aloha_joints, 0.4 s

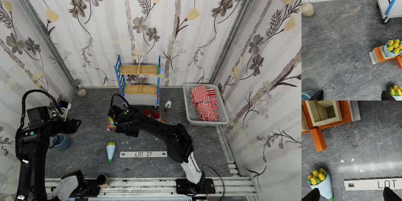R joints 56 118 110 -69 5 67, 256 65 136, 18 13 -97, -17 -97 -16, 73. L joints 21 55 63 -57 22 21, 262 337 251, 69 -14 -71, -18 -98 1, 70. Camera -123 -67 891, 63 0 -77, -1 -100 0
[0.359, 0.967, 1.096, -0.986, 0.387, 0.360, 0.74, 0.983, 2.064, 1.920, -1.207, 0.085, 1.164, 0.77]

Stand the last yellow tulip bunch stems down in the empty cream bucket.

[0.359, 0.967, 1.096, -0.986, 0.387, 0.360, 0.74, 1.195, 2.256, 2.119, -1.148, 0.132, 1.140, 0.77]
